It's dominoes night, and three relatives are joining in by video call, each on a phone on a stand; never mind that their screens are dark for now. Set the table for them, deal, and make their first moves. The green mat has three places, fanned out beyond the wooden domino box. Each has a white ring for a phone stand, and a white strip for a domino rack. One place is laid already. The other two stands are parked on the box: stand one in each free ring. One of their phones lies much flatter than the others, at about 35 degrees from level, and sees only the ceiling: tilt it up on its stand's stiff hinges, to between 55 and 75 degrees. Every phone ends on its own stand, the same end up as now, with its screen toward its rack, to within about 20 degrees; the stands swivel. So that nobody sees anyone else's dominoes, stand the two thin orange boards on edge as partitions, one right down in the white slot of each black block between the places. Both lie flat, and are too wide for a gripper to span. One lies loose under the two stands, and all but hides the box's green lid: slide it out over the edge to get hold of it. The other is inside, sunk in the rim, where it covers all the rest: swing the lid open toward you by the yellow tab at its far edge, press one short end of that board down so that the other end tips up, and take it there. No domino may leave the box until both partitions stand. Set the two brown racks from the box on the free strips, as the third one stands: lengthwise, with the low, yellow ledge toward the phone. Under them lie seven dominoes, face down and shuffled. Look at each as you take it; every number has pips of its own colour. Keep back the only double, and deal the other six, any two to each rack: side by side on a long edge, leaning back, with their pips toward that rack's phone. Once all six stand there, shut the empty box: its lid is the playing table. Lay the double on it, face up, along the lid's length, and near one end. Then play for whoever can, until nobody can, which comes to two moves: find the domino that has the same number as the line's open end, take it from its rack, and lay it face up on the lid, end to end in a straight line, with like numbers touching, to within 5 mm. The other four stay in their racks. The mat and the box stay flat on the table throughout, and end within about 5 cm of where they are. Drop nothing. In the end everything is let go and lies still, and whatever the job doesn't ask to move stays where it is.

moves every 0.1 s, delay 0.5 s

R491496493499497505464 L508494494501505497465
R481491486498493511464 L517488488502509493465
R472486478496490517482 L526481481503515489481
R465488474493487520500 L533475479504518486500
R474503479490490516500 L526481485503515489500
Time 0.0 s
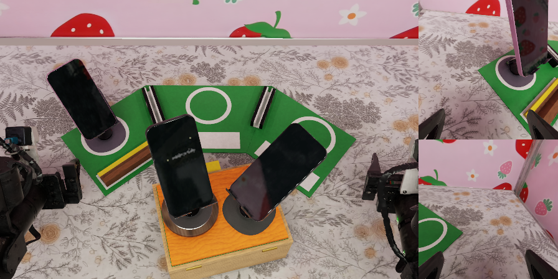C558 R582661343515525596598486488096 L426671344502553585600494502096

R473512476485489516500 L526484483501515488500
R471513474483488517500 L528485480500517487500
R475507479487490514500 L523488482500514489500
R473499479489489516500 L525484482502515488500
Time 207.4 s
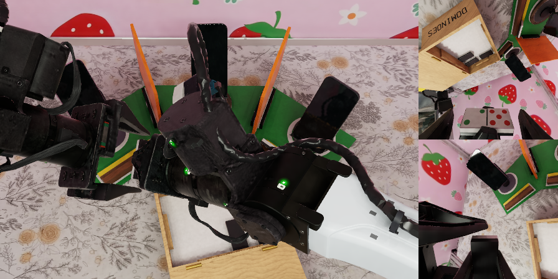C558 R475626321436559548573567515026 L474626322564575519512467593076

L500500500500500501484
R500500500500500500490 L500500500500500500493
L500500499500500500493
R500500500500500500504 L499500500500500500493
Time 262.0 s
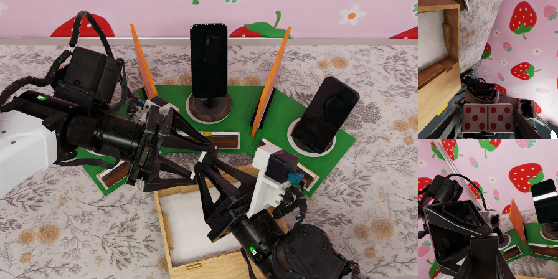C558 R495633324439488579564550558026 L496632325593533486536413535053

R500501500500500500490
hold
R500500500500500500516
R500500500500500500516
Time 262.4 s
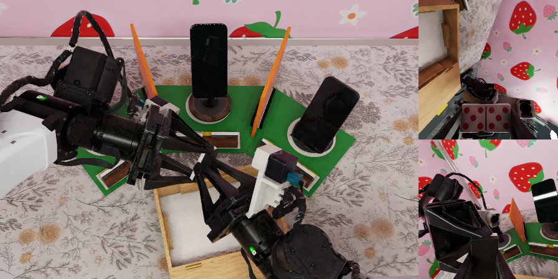C558 R495633324439488579564550557026 L496632325593533486536413535053

R507502490500500500512
R515504480
R521507468496500496521 L493502499505501503490
R522502461494501494521 L486502497510503506490
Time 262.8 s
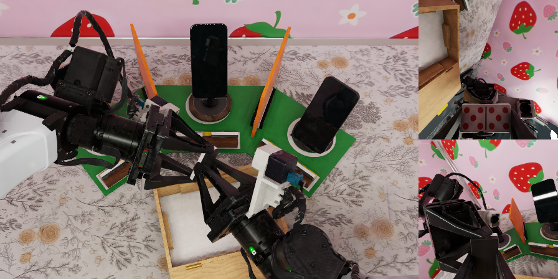C558 R495633324440487579564550558035 L496632325593533486536414535053

R520498464494502494511 L482501496512504508490
R518510466489503488500 L476498496517505511490
R518527466483504480500 L472498495520506513490
R515530475484504481500 L477498494516506511490
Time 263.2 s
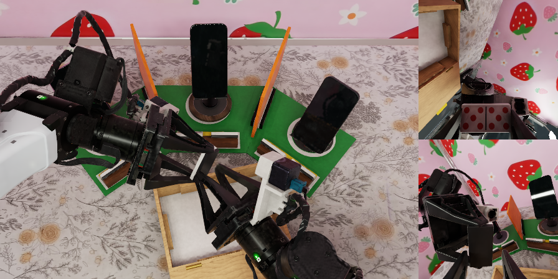C558 R499638319438492578565550557052 L496633325593534486536414535053

R517534476482505478500 L475497491518507512490
R516538475480506475500 L473495490521508513490
R516531468479505474500 L469493488524509514490
R520524468480506475500 L468492488526509515490
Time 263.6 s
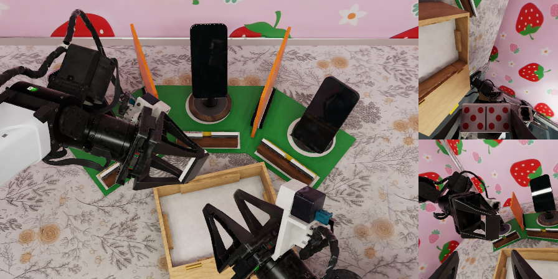C558 R502632306436496577565550557062 L490634324589544487546414524053

R525528470480507473500 L468493488526509516490
R529532469480507471500 L469496487525509517490
R531530469480507471500 L468501486524509518490
R532528469481507471500 L468505484523509518490
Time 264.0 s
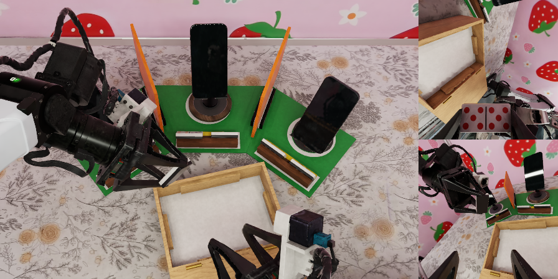C558 R504637295437520575573547550062 L483636322582556490557418508053

R534526469481508472500 L468506484523509519490
R535525467482507473500 L468504485523509519490
R535524465481506473500 L469503487523509518490
R534523463481506474500 L469503488523509518490
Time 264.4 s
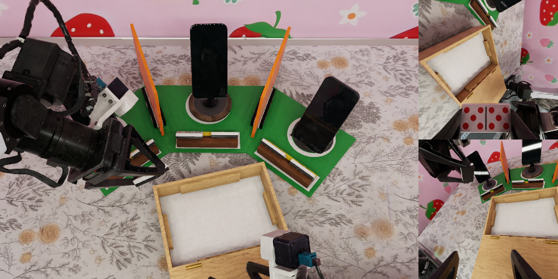C558 R505642282445550567583537540062 L474634319572570501569430480053

R533524463481506474500 L469503489523509518490
R531523464482505476500 L471502492523508518490
R528518474486505481500 L477501497519507514490
R525517481489504484500 L479500499517506513490
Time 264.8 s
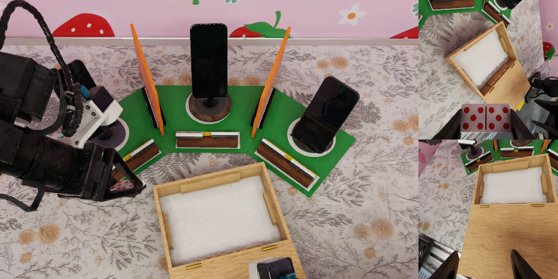C558 R509648271461573557591523533062 L466635314560579513576448461053

R521516487491504487500 L481500500516505512490
R517515489493503488500 L481500499515505511490
R515513491494502490500 L484498500514505509490
R515507495497502492500 L485498501513504508490
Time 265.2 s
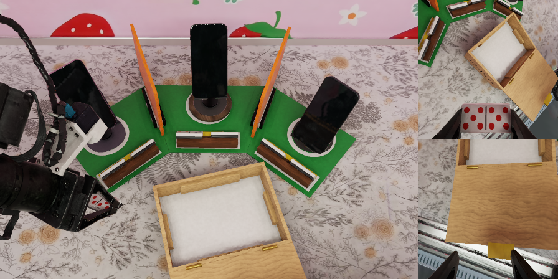C558 R513654261476586545595512529062 L459636309550583523579466449053

R514502498498502494500 L487499501512504508490
R514500500500502495500 L487498501511504508490
R514500501501501495500 L487497501511504507490
R514500502501501495500 L487497502511503507490
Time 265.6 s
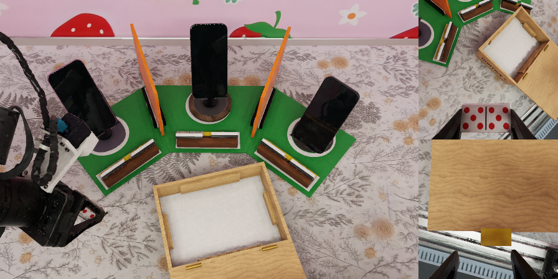C558 R514660257484592537596506526062 L454636308543584532579481442053

R514499502501501495500 L488498501511503507490
R513499502501501495500 L492497502509503505490
R511499502501501496500 L494497503506502504490
R507499501 L496497504505501502490
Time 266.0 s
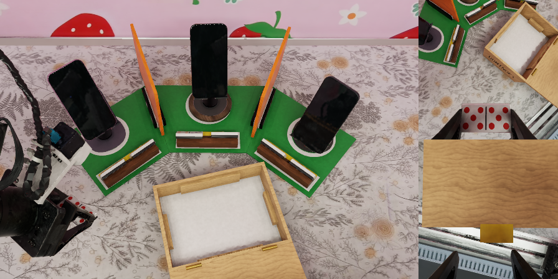C558 R515660256485592535596506526062 L452636307540584537578490438053

R504499501 L497498504504501502490
L497498504503501502490
L497497503503501502490
L497497503503500501490
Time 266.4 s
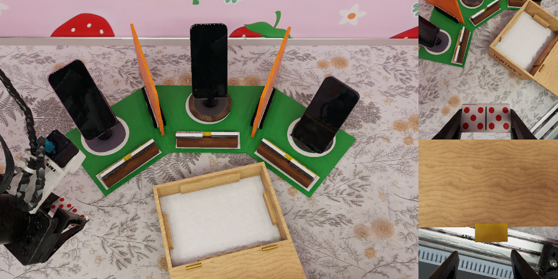C558 R517660257489593536597502525062 L449637306537583541577497436053

L499497502
L500498501
hold
hold
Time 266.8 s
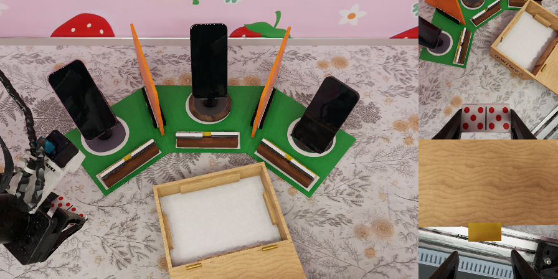C558 R518660257490593536597501525062 L449637307537583542577498436053

hold
hold
hold
hold
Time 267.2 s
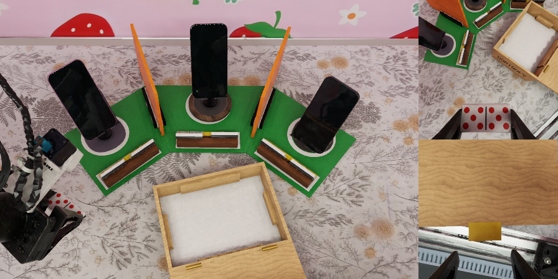C558 R518660257490593536597501525062 L449636308536582544577500436053

hold
R496492510502501500500
R494485521503501501500
R489472537505502501500
R485461549507502502500
R485460550508500501500
R488467545509498499500
R491474541508497497500
R493485528506497496500
